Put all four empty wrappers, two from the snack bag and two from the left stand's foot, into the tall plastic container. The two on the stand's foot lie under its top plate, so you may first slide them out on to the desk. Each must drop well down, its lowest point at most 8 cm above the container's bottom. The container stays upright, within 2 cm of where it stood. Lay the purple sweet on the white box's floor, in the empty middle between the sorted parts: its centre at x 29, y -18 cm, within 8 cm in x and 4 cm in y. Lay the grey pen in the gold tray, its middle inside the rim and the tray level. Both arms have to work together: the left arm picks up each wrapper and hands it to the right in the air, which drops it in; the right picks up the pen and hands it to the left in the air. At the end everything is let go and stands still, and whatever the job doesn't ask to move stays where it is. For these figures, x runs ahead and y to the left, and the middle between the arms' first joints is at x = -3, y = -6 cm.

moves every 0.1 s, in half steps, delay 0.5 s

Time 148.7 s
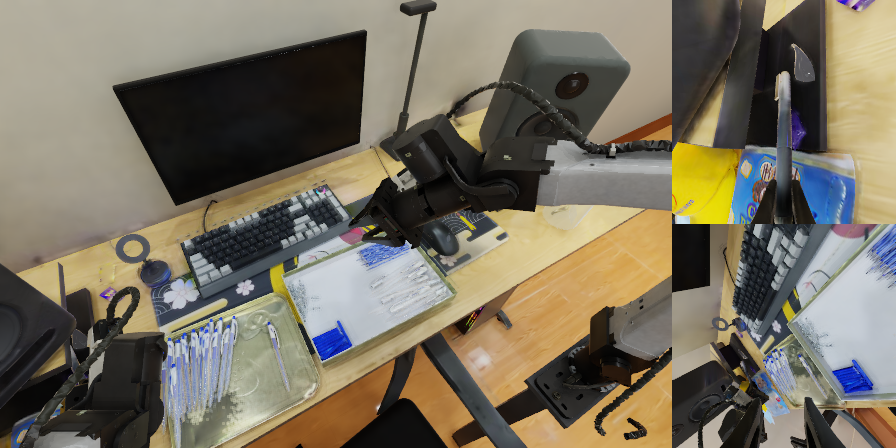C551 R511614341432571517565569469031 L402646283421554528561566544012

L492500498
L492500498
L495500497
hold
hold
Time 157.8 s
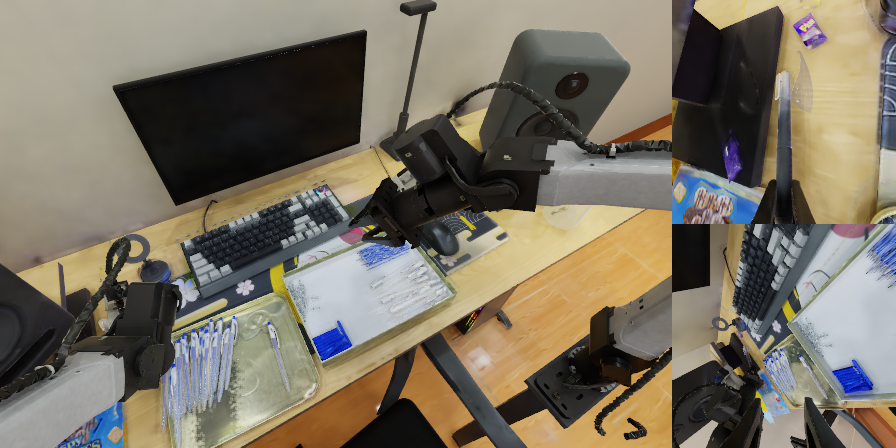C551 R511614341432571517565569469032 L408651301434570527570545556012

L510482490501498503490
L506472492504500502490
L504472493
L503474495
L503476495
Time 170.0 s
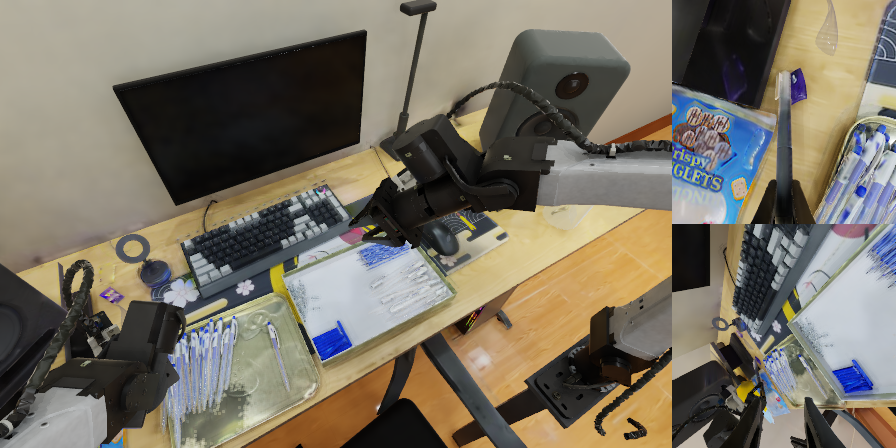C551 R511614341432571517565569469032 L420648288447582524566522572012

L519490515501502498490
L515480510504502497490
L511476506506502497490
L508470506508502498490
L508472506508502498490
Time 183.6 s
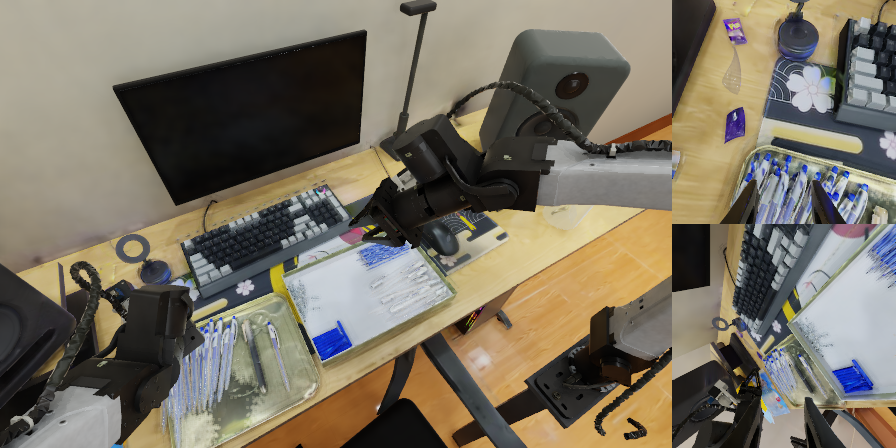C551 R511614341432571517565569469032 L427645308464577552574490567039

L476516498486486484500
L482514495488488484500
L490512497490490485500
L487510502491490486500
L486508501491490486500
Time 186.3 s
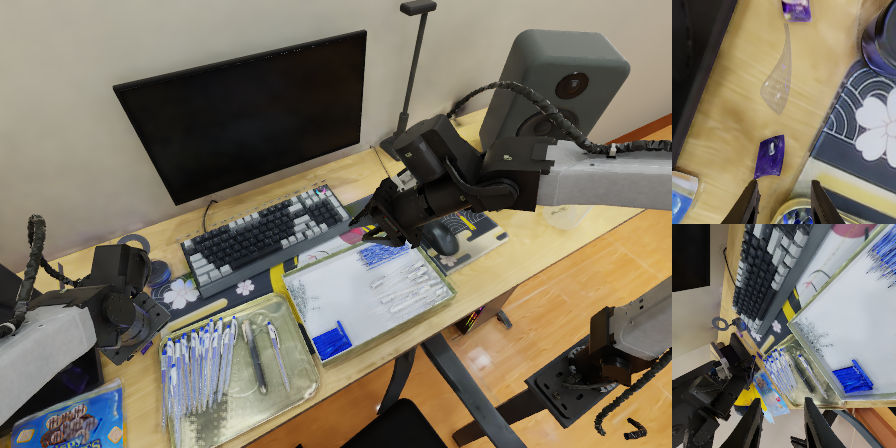C551 R511614341432571517565569469032 L413654309473593525558495582036

L503522495494506499500
L503520495494506499500
L503516495496504500500
L502510496
L502510496
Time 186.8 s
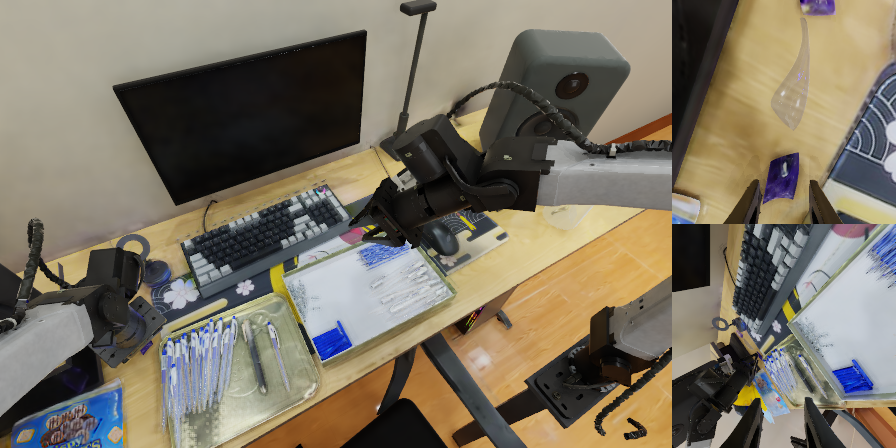C551 R511614341432571517565569469032 L411660308475595520559498581036

L502510496
L502510496
L502510496
L502510496
L502510496496504500490
L502510496497502501490
L502510496498502499495
L503510495
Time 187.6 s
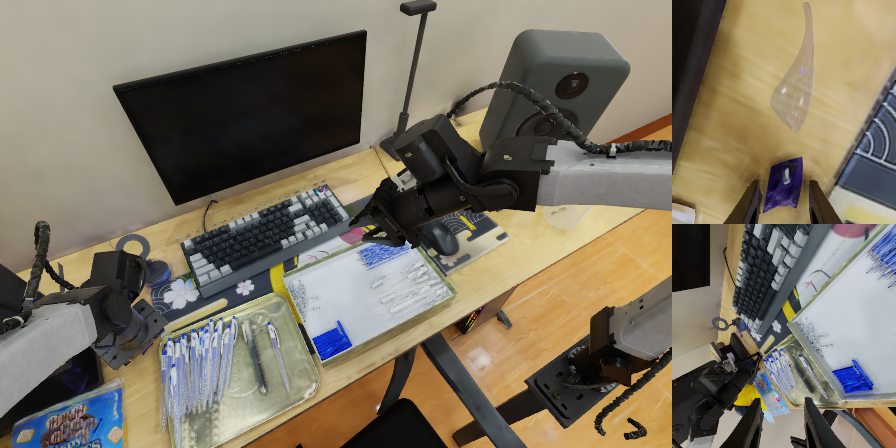C551 R511614341432571517565569469032 L411661308476595519559499581036

L503510495498500499489
L503510495496500498489
L504510493496500498494
L504510493496500498495
L504506502501500498500
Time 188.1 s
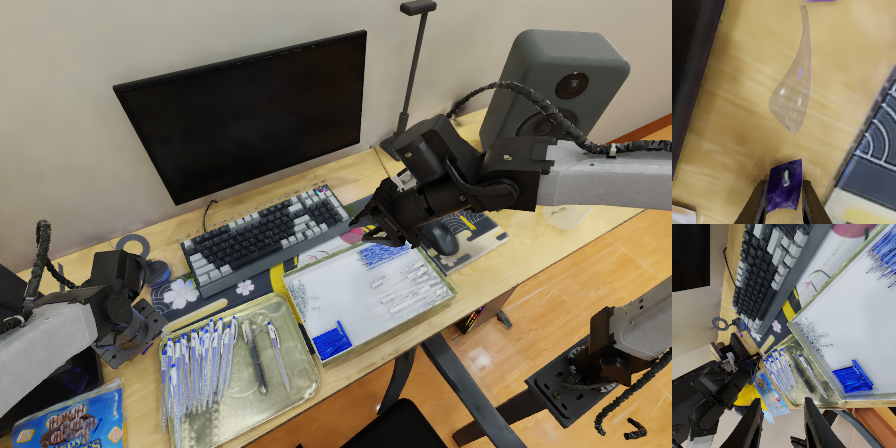C551 R511614341432571517565569469032 L410661308475595519560500580027

L502504508504500500500
L501500514509500500506
L500496521511500501500
L506486514512500499500
L510476510513500500500
L513472505511500501500
L512466504511500501500
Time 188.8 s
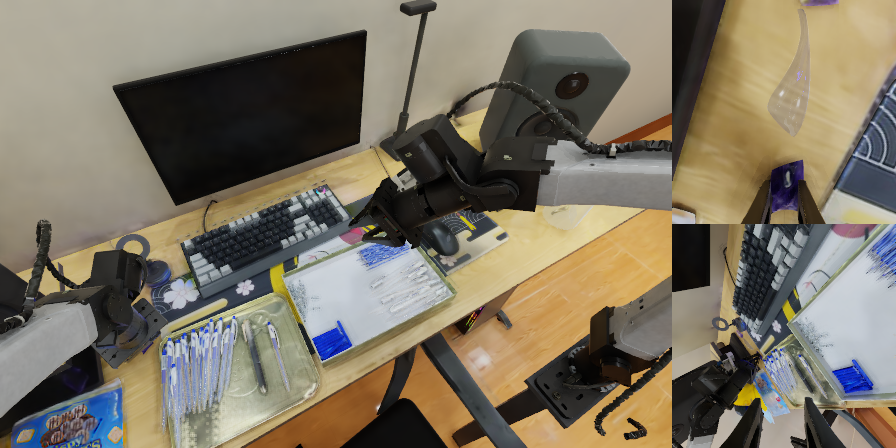C551 R511614341432571517565569469032 L410661309475595520560499580020

L510466503509498500500
L510468503509498500500
L510468503507498499500
L510468503507500499500
L510468503507500499500
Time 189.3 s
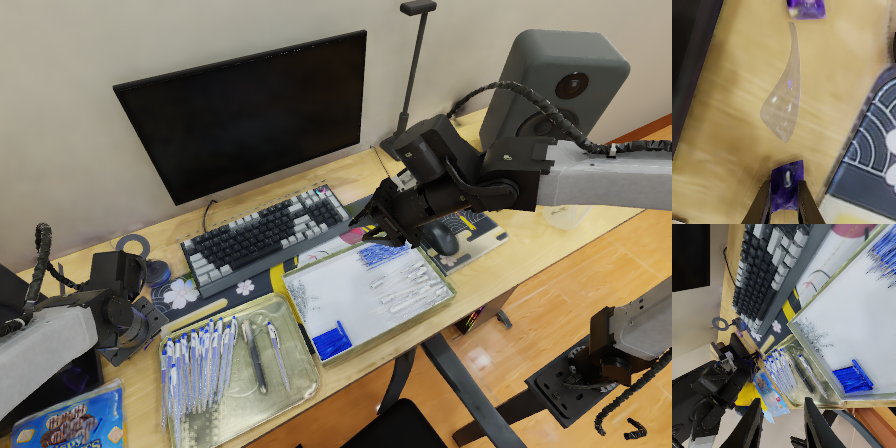C551 R511614341432571517565569469032 L410661310474594524560496580020

L510468503507500499500
L509468505507498499500
L502468505506498501500
L496472507507498504500
L492480507505498503500
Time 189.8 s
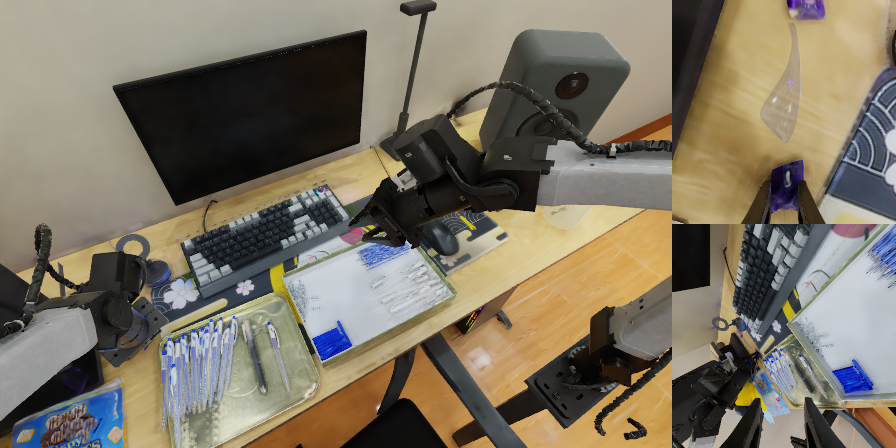C551 R511614341432571517565569469032 L410661310474593524560496580020

L493490505
L494498503
L495498504
L495498504
L495498504
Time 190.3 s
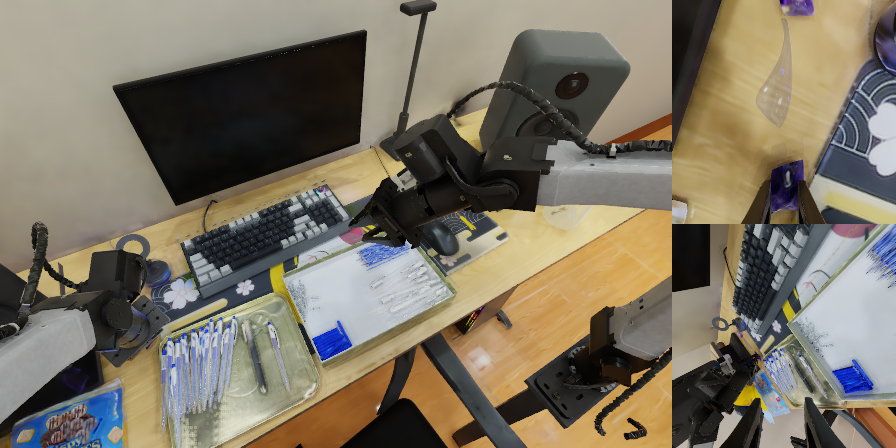C551 R511614341432571517565569469032 L412657310475593527560493579020

L495498504
L495498504
L498498504
L498498504
hold
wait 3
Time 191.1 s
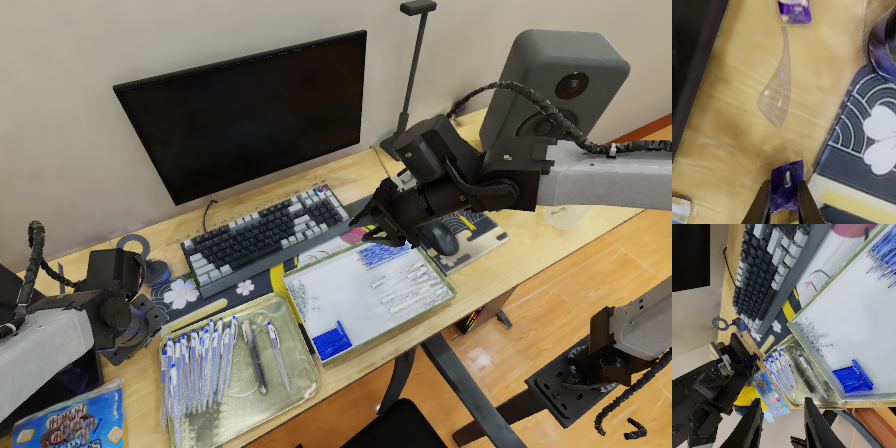C551 R511614341432571517565569469032 L412657311475593527560493580020

hold
R501498494508488506494 L518486505504508502500
R502498488517474511494 L536470510507516504500
R502498483525462518500 L552458512512524504500
R500488482529458522500 L562446515515528506500
R497480485532454526500 L565452510515530506500
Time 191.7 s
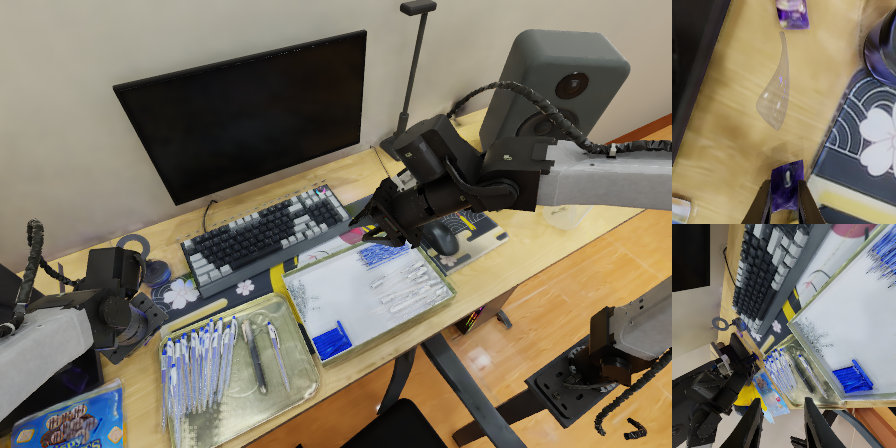C551 R511614341432571517565569469032 L412656311474593527560493580020

R500500500500500500500 L500500500500500500500
R500500500500500500500 L500500500500500500500
L492506498
R500504500 L499506497
R500504500 L499506497
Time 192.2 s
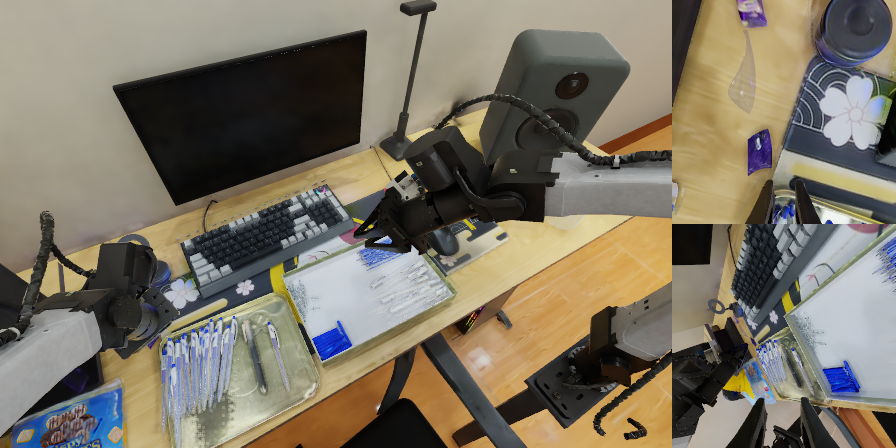C551 R512616338425566510565575488027 L421649314476590536569490571017

L501506498
R499504502 L478514502507496513521
L458520507515492526521
R499504502 L461520504515492524512
L458518507517492527500
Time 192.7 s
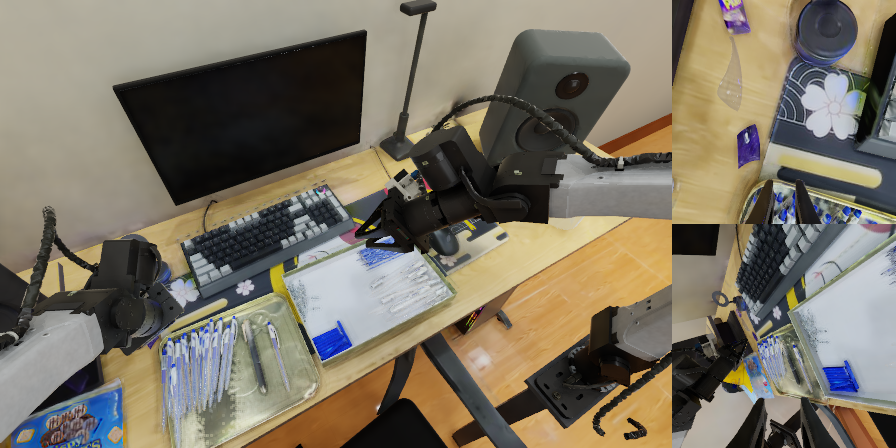C551 R513615338425565510564576488027 L421648314476590537570490571017

L453508516521492529500
L451510515521492529500
L462508512516494522500
L465510511514494521500
L465514506510494519500
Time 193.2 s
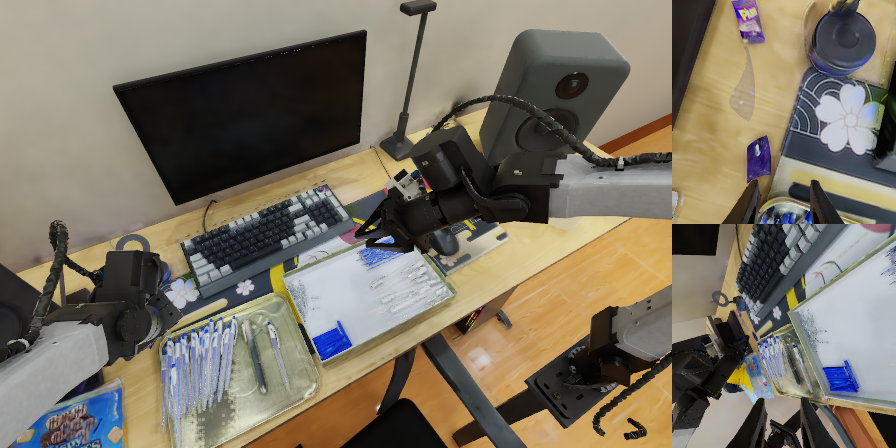C551 R513615338425565510564576488027 L416651315464584541568493573037

L466522500507494517500
L469526499505494516500
L470524497506496514500
L471524498506496514500
L472522497506496514500
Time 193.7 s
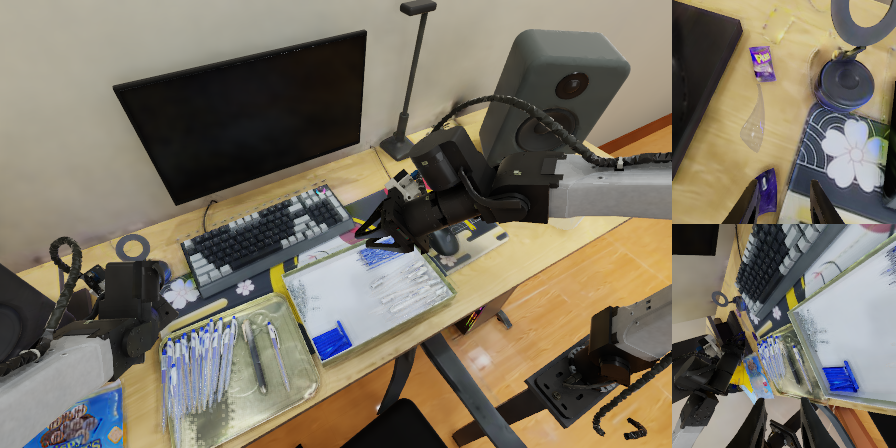C551 R513616339425566510565575487027 L410651318453574548566494575037

L479520498503496511500
L485518494501498507500
L489518492
L491520491
L492522489
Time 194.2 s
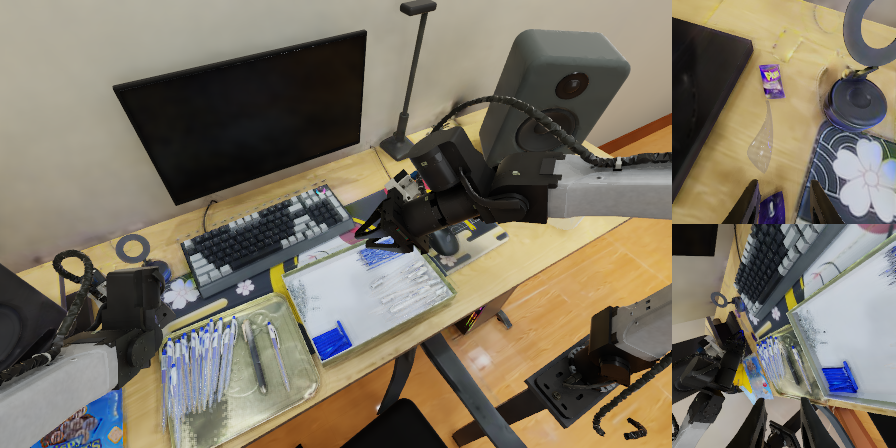C551 R513616339425566510565575487027 L406652318446567550565495576037

L490522488
L492520489
L495514493
L498504499
hold
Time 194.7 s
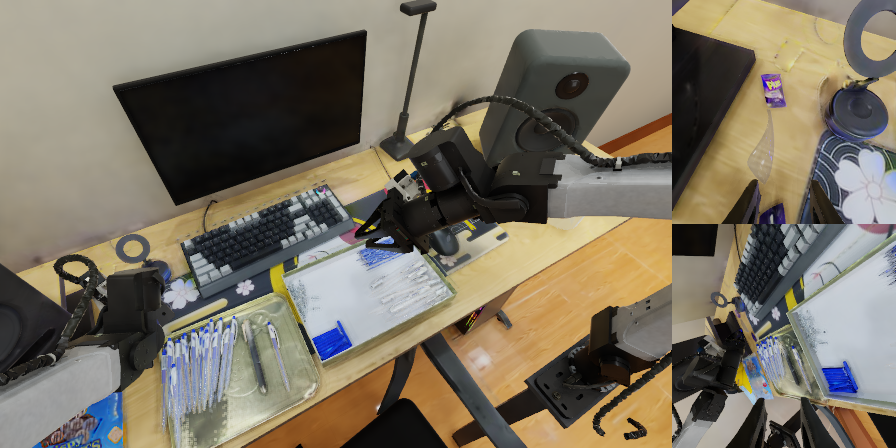C551 R513616339425566510565575487027 L406652319445566551564495576037

hold
hold
hold
L492504502
L484508505498500499500
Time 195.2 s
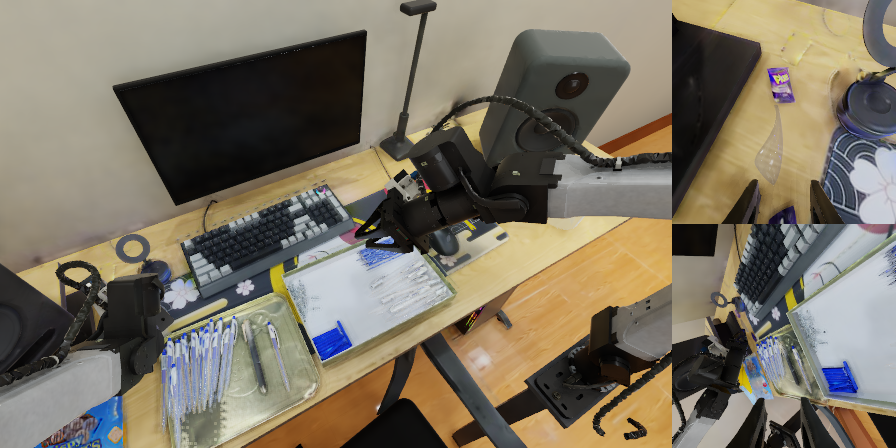C551 R513616339425566510565575487027 L404654318444566550564497577037

L476510507496498498500
L474510511
L477504517498502499500
L481502519
L491506518499504497500
L499508515497504496500
L504510514498504495500
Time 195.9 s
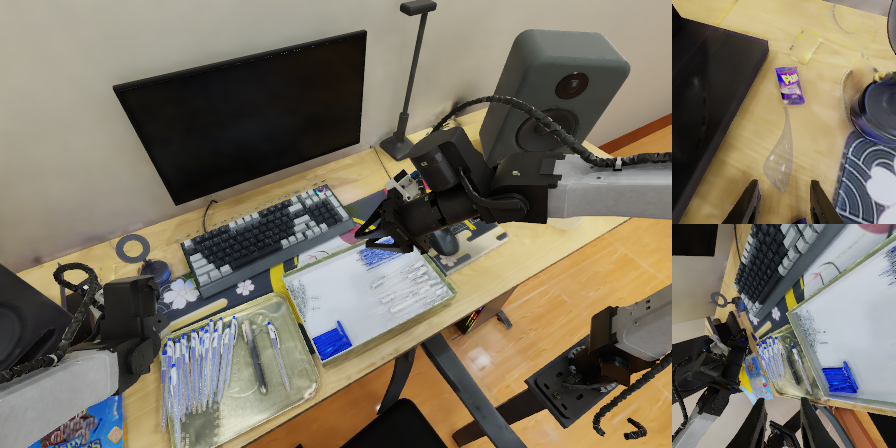C551 R513616339425566510565575487026 L401657317442567547562499578037

L506514510498504495500
L506510510498504495500
L506504510
L506504510
L505504507
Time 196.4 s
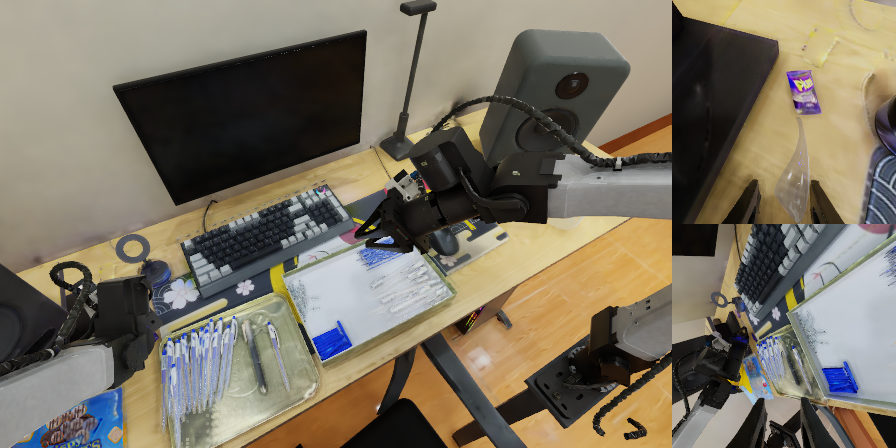C551 R513616339425566510565575487026 L397659317442568545562502578037

L505502507
L505502507
L505502507500502496481
L504502505499502497481
L504502500498502499489
L503502499
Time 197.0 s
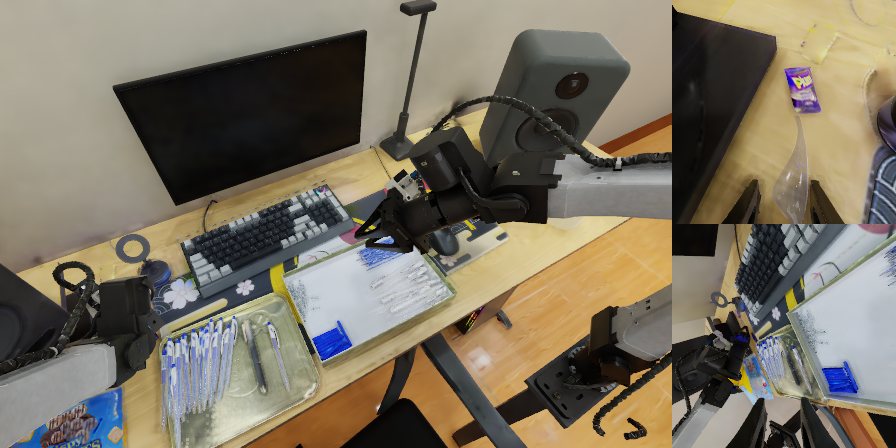C551 R513616339425566510565575487026 L397660318442568545562502578037

L503502499
hold
L503502499500500500507
hold
L500498504504500500500
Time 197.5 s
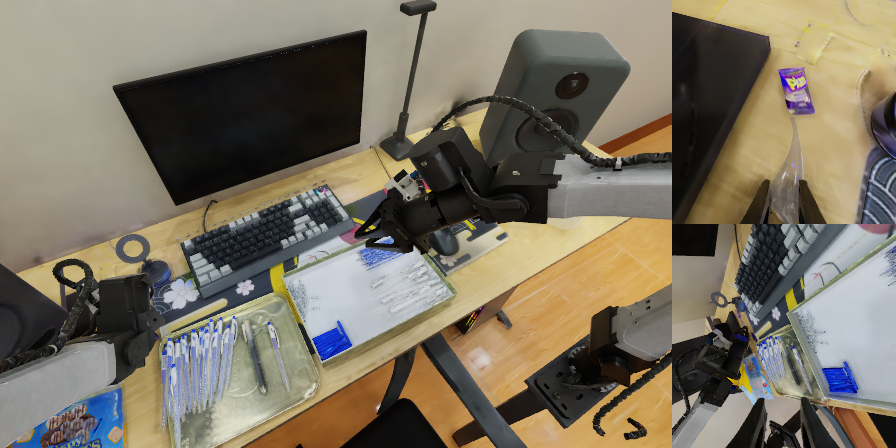C551 R513616339425566510565575488026 L398660319444569545563501577021

L499492511509500500500
L502486513511500501500
L505482512512500502500
L511478506512498502500
L516476500512498502500
L515476492512498504500
L518472492512498502500
L519470490511498501500
L516466491511496501500
L516464491511496501500
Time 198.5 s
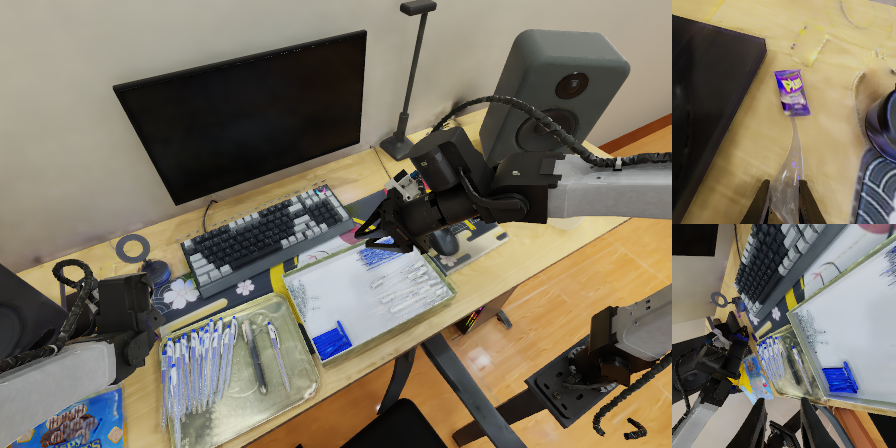C551 R513616339425566510565575488026 L398660319444568547564499577021

L514462491512496502500
L508464493512496504500
L502462496512494504500
L497462501512494504500
L497462501512494504500
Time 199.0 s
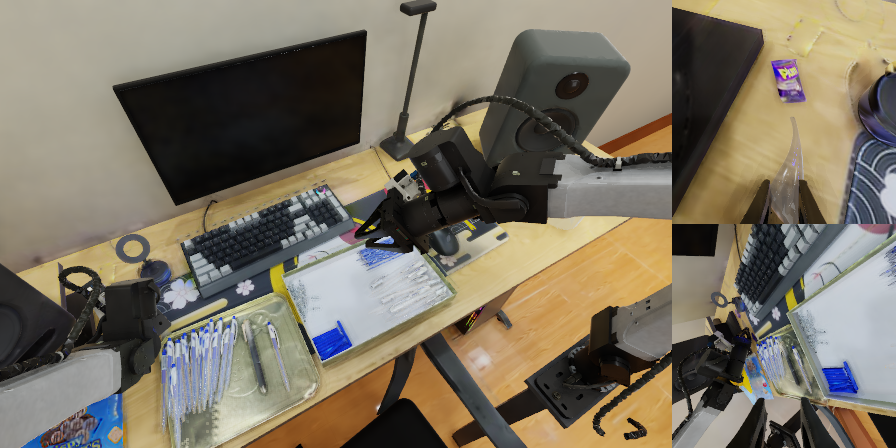C551 R513616339425566510565575488026 L402660318445568548565498576021

L497462501512494504500
L497462501512494504500
L496466503512496504500
L496478503507496504500
L497492501
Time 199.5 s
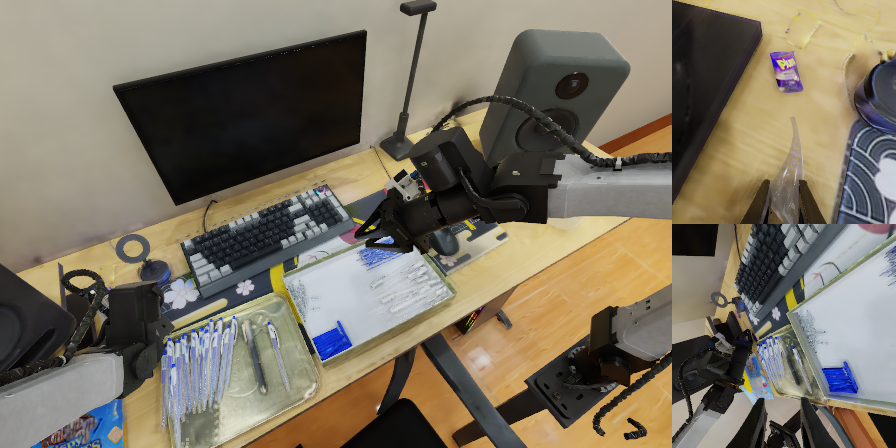C551 R513616339425566510565575488026 L403660316445568548565498576021

hold
hold
hold
hold
hold
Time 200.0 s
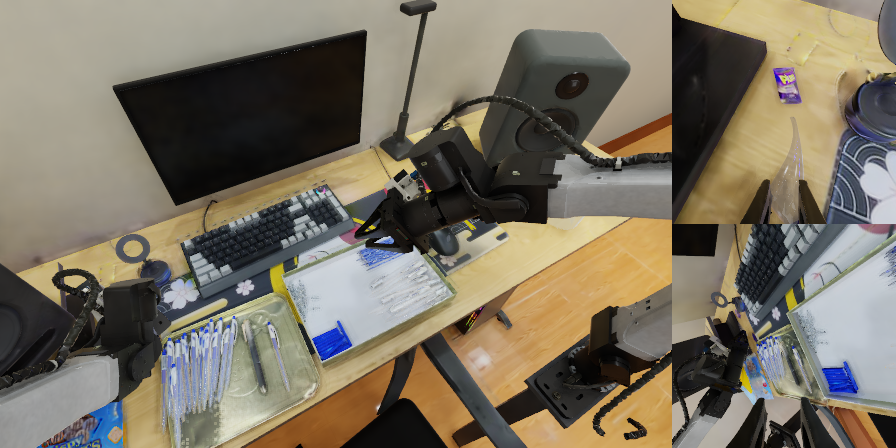C551 R513616339425566510565575488026 L403655317443565550563496577021

hold
R502500496501488512505 L523494503500504500500
R502500492502476522505 L544484507500506500500
R504502488504466531500 L563476509500508500500
R507496488503460538500 L568466509500508500500
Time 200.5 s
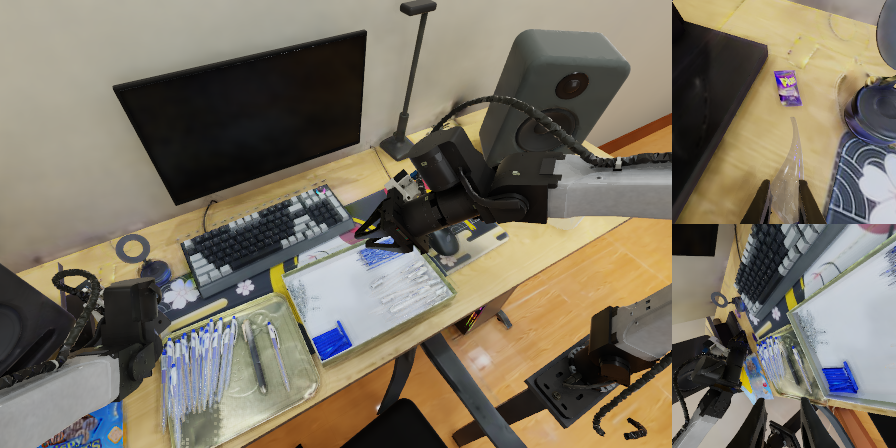C551 R513616339425566510565575488026 L403655317442564550563495578021

R501480485506456544500 L563460509500506500500
R497470480508452549500 L560458511502504501500
R497472476508450549500 L559456513502506501500
R498478474507450547500 L559456513502506501500
R501486473506450544500 L560456511502508501500
R503486472505450546500 L560456511502510501500
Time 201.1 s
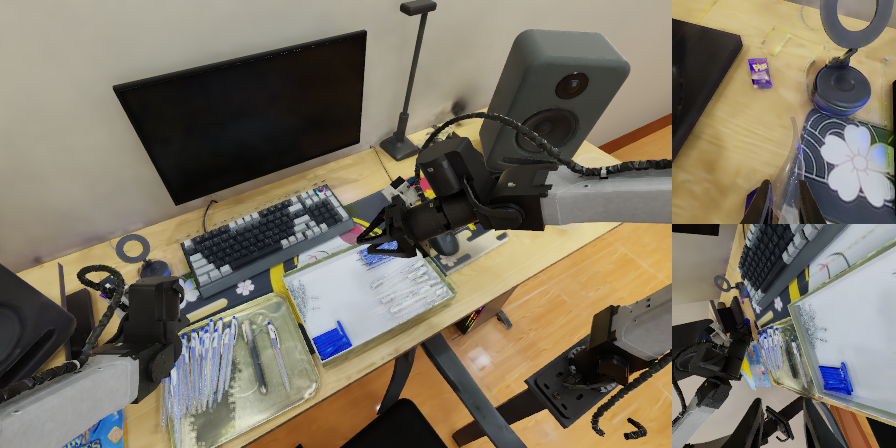C551 R513619338415553496553585498031 L416652319446564554568495573021

R507486474506452544500 L556458509502512501500
R509486475505454541500 L552460509502514501500
R510482478506466531500 L556460509504516502500
R510484481505478521500 L561458512504520502500
R511486483502486513500 L569456512503526504500
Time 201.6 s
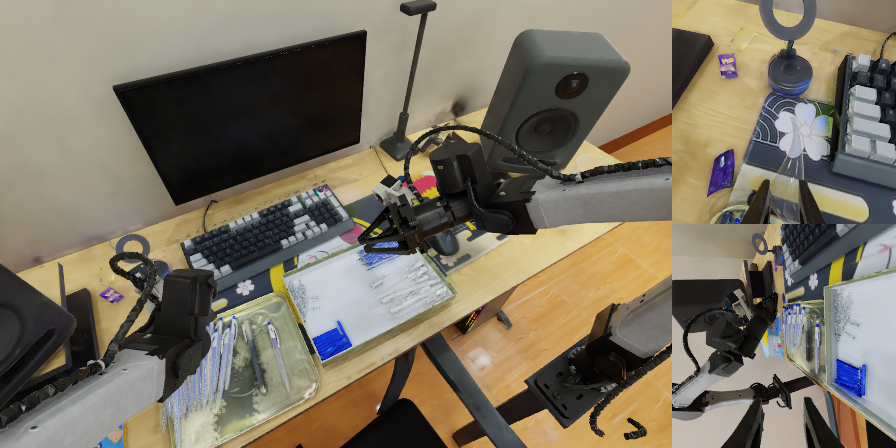C551 R512618337409533476531594510031 L429647321450564559573495568021

R511494488501492507500 L570456513503530504500
R512500490498494504500 L572456513503534504500
R511504492 L575458513504538502500
R509502496 L578462512504540502500
R505500498 L580464511506542501500
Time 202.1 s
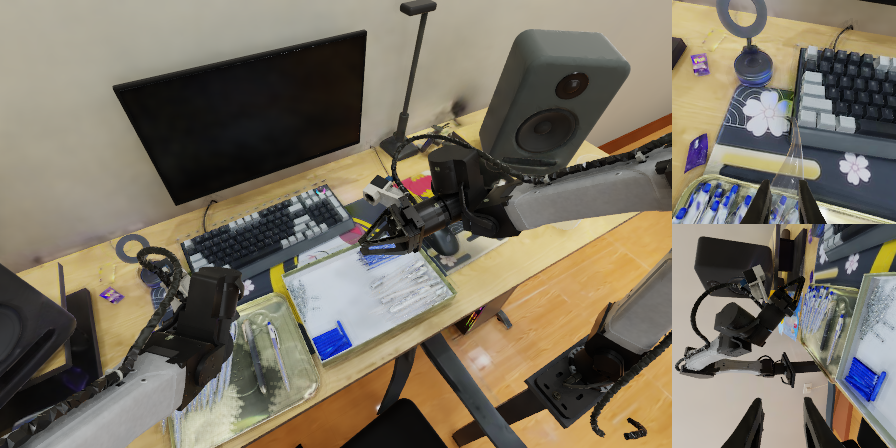C551 R511616335410518461512598517031 L442642321457562566581495558021

L581468509504544502500
L582472507504544502500
L582468507504544502500
L584466508505544503500
L585464507505546503500
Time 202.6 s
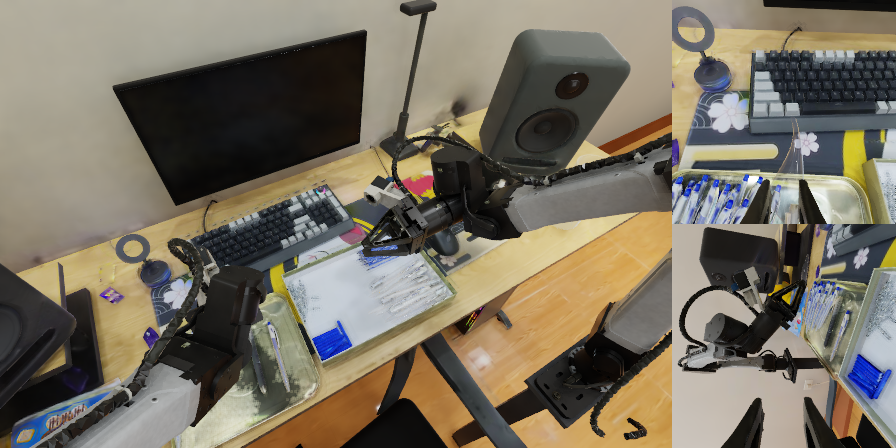C551 R513616334410517459511598517031 L456635323471559575592495540021

L586464509506546501500
L587460510506546501500
L589454511507546499500
L592448515510546498500
L592444515510546498500
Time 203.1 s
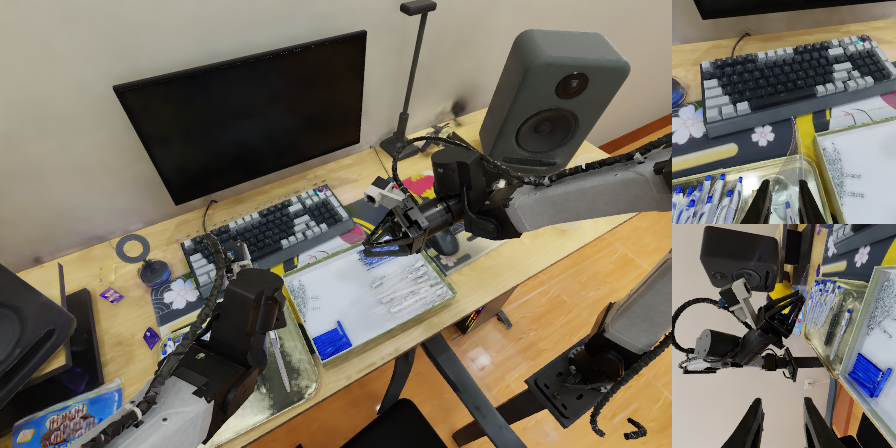C551 R513616333410517459511598516031 L469632323486558580598497519021

L593446513510546498500
L591450512510546498500
L570462510507536499500
L562472508504532500500
L557478508504530500500
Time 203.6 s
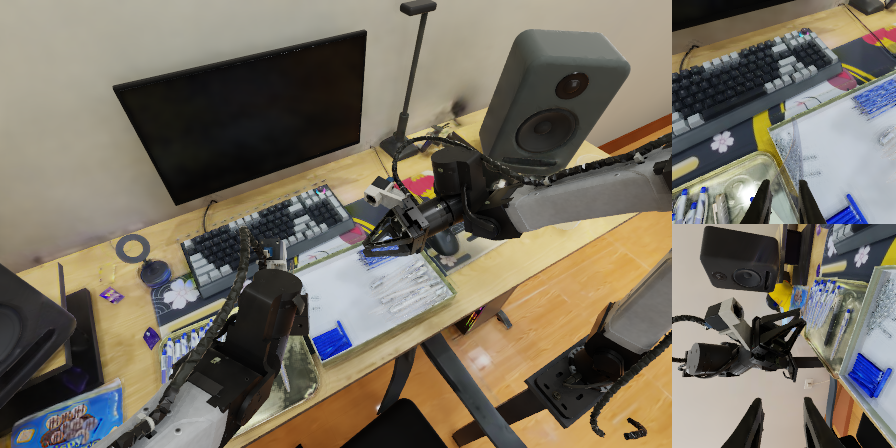C551 R513616334410517459511598516031 L483629323505557582600498495021

L557480508504528502500
L553488508502526501500
L546496507499524502500
L538504505499520502500
L537506504498520504500
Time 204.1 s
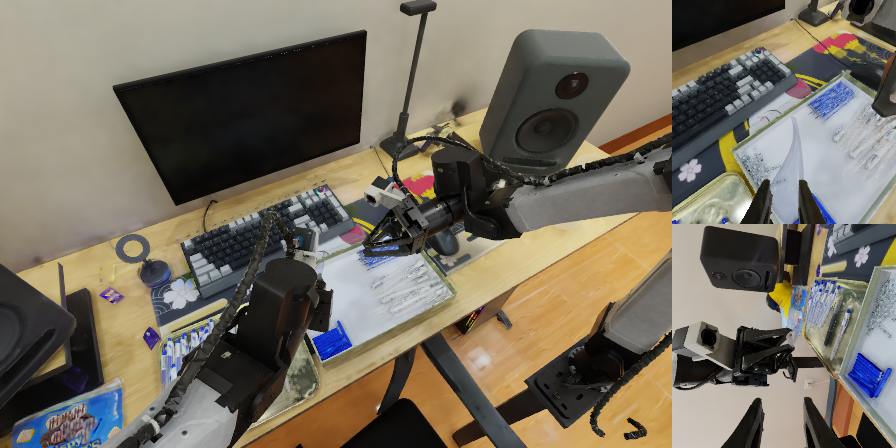C551 R513616334410517459511598516031 L494622324521554582597499476021

L537504504499518502500
L537500506499518502500
L536500505499518502500
L530502507497516501500
L524506506497514501500
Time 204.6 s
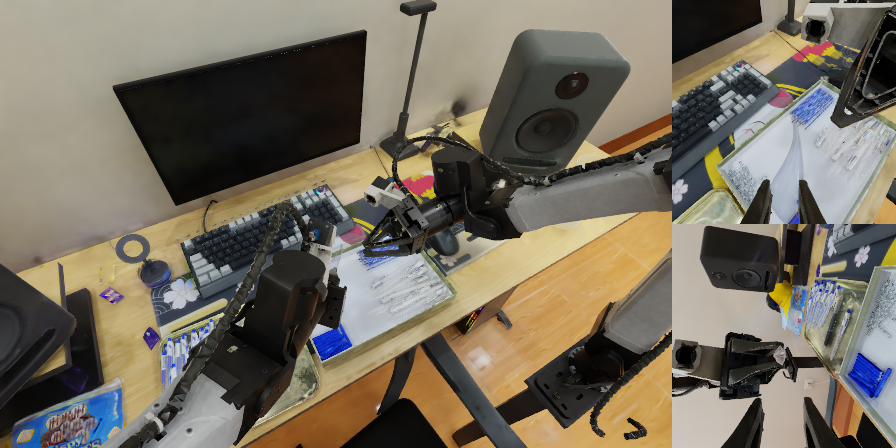C551 R513616334410517459511598516031 L500619325528552581595500467021

L520508506497510501500
L518510505497510501500
L516508504497508501500
L515508506498508499500
L513506505498506499500
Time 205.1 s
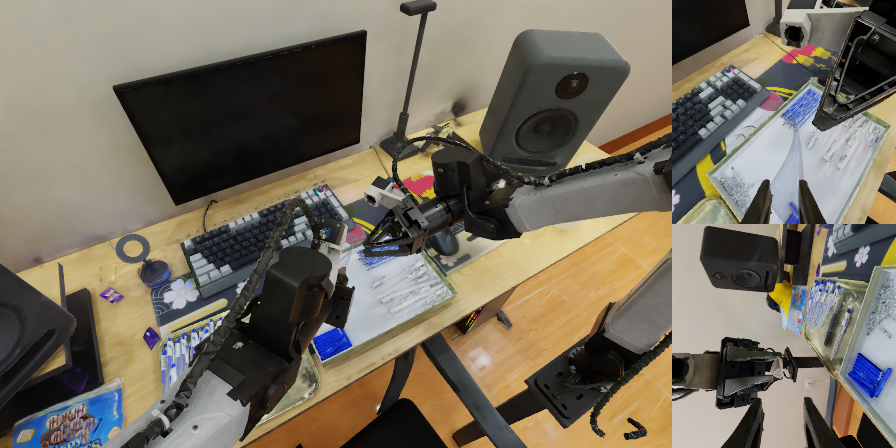C551 R513616334410517459511598516031 L503618325532552579593501462021

L508504502
L504498502
L502498501
hold
hold
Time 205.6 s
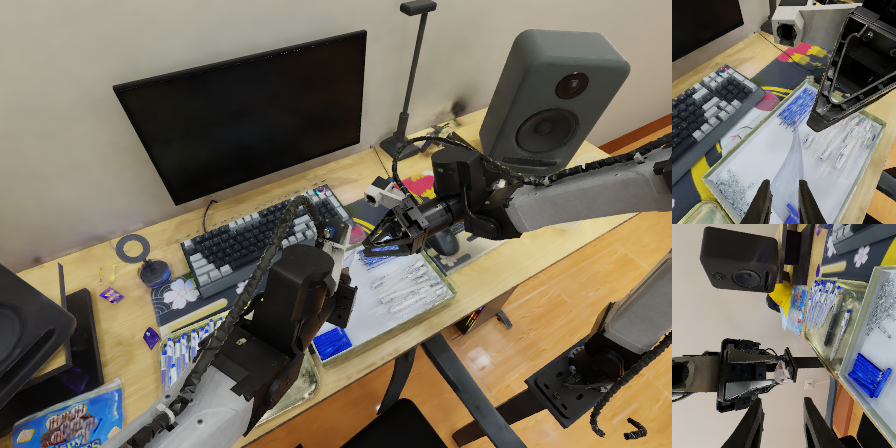C551 R513616334410517459511598516031 L505619325534553578592501460021

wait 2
R490502490
R480504482
R479504480
R476504481
R478506486
R476508490
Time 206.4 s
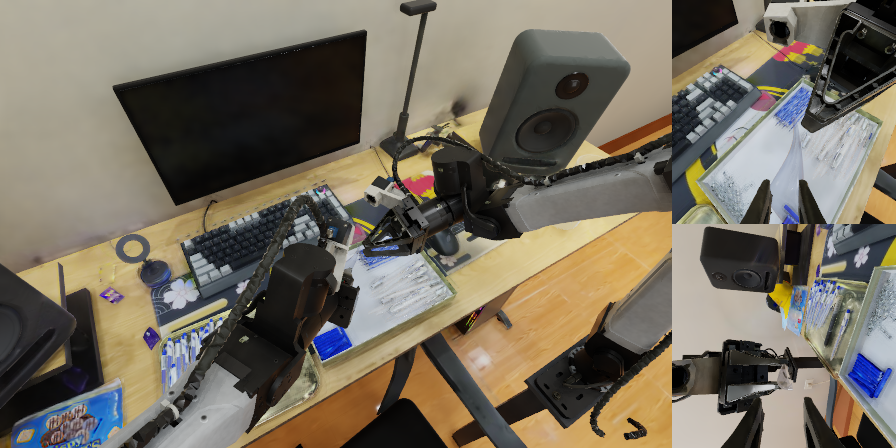C551 R512616334410517460512598516031 L505619325535553577591500459021

R480510491
R479512493
R478514495
R474514493
R478512495
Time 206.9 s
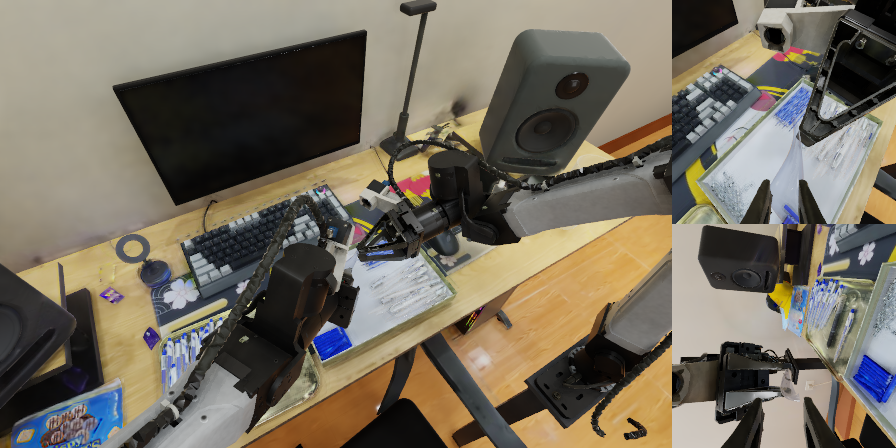C551 R510615331410517460511598516031 L505619325535553577591500459021

R481508497
R486504501
R486504501
R487504500502498501477
R487504500502498501477
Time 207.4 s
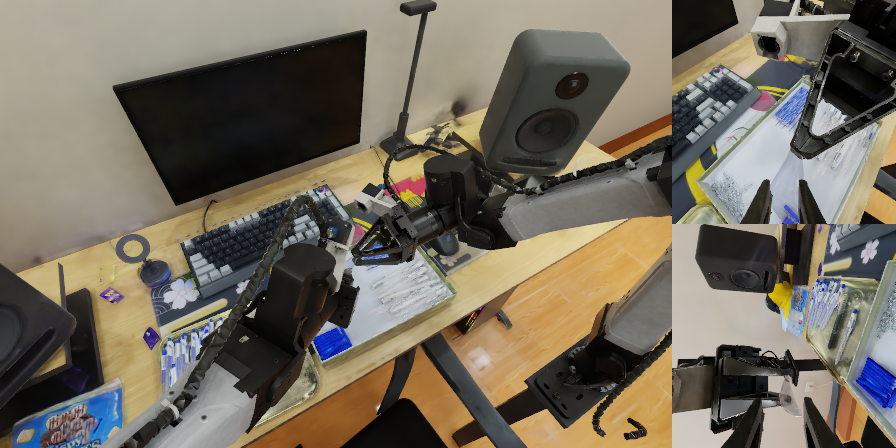C551 R508617329410518460512598516031 L505619325535553577591500459021

R488502501502498501488
R491498500
R495498497 L504498497
R496498498 L504498497
R497498496 L506498497
